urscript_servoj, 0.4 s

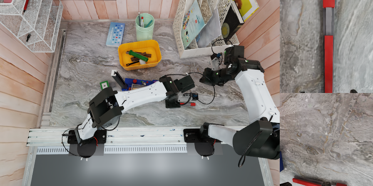R joints -8 76 60 -63 -19 3, 261 -284 125, 21 30 -93, -13 -93 -33, 0. L joints -67 124 102 -51 8 24, 169 -154 60, -1 -31 -95, -100 4 0, 46. Camera -18 20 808, 30 1 -95, -1 -100 -1
servoj([-0.1406, 1.3299, 1.0517, -1.0935, -0.3332, 0.0583]) # right
rq_move(255) # right
servoj([-1.1673, 2.1660, 1.7804, -0.8887, 0.1329, 0.4193]) # left
rq_move(126) # left

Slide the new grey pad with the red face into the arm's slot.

servoj([-0.1611, 1.4460, 1.2208, -1.2971, -0.4827, 0.2754]) # right
rq_move(213) # right
servoj([-1.1775, 2.2292, 1.7650, -0.8012, 0.1313, 0.4090]) # left
rq_move(100) # left
